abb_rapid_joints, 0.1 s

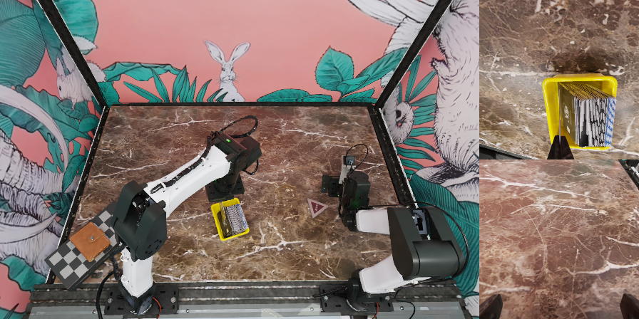R joints 1 91 23 38 9 -3, 379 -325 49, 86 -14 -50, -9 -99 11, 95. L joints -43 110 97 -82 -6 -57, 260 83 124, -1 14 -99, 24 -96 -14, 0. Camera -93 42 893, 54 -2 -84, -1 -100 1
T_ROB_R: MoveAbsJ [1.2,90.5,22.6,38.1,8.5,-2.5], vmax, fine, tool0;
T_ROB_R: g_MoveTo 94.8;
T_ROB_L: MoveAbsJ [-43.4,110.5,97.2,-82.4,-6.0,-57.4], vmax, fine, tool0;
T_ROB_L: g_MoveTo 0.0;

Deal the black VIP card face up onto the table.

T_ROB_L: MoveAbsJ [-41.3,114.8,103.8,-84.2,-15.3,-47.6], vmax, fine, tool0;
